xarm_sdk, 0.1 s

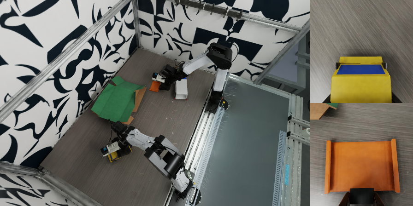R 383 -239 15, 50 8 -86, 15 -99 0, 29. L 407 301 38, 33 46 -82, 82 -57 1, 58. Camera 127 384 944, 22 -45 -87, -90 -44 0
right.set_servo_cartesian([382.8, -239.5, 14.9, -180.0, -30.2, 8.6])
right.set_gripper_position(266)
left.set_servo_cartesian([407.2, 301.2, 38.5, 179.1, -34.8, 55.9])
left.set_gripper_position(531)

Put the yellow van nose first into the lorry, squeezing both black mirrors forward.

right.set_servo_cartesian([374.8, -228.1, 28.3, -179.4, -30.1, 7.4])
right.set_gripper_position(136)
left.set_gripper_position(409)
